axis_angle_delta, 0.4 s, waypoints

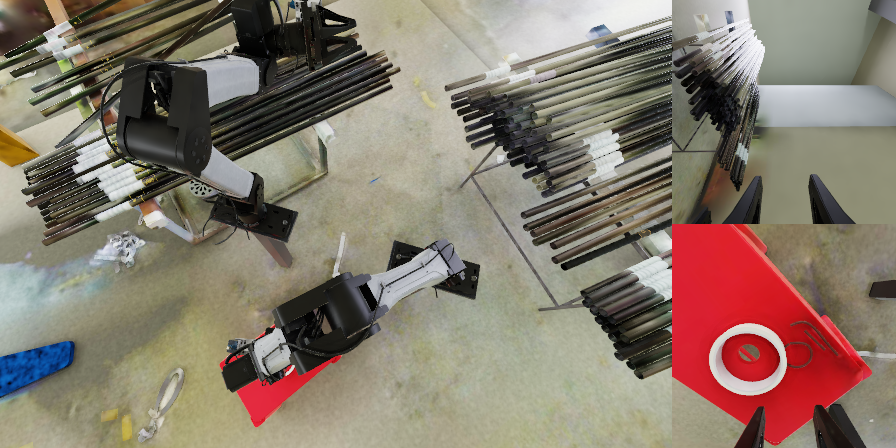R -285 88 -165, 2 13 -99, 98 18 5, 36. L 334 88 283, 44 -90 1, 1 1 100, 36. Camera -202 -49 712, 32 10 -94, 30 -96 0

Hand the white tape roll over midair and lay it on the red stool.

right position: -0.3 0.3 0.6; rotation: 0.74 0.67 -0.01 0.9; gripper: 3.7
left position: 0.0 0.0 0.0; rotation: -0.18 0.03 -0.98 0.1; gripper: 3.7
